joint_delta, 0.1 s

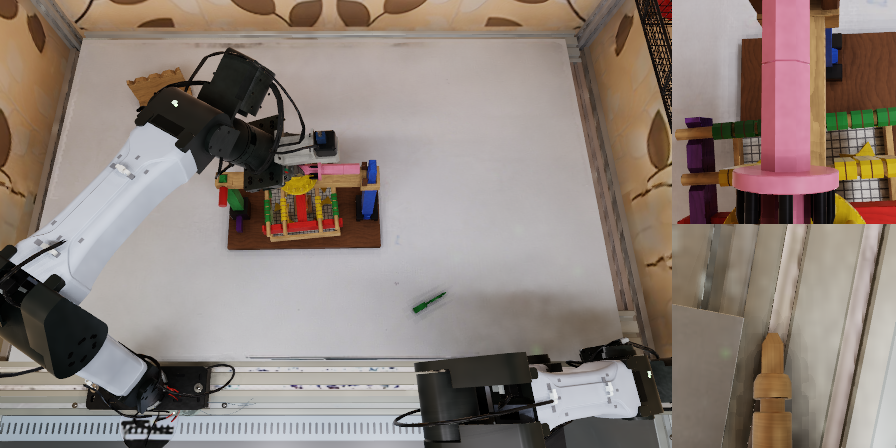R joints -85 45 16 -36 -2 -5, 21 -480 28, 7 -41 -91, -98 -18 0, 40. L joints -31 101 93 -58 21 56, 327 44 203, 15 -50 -85, -99 -2 -16, 16. Camera 7 -18 856, 33 0 -94, 0 -100 0

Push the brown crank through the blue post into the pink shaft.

R502501494506498497501 L500500500500500500484
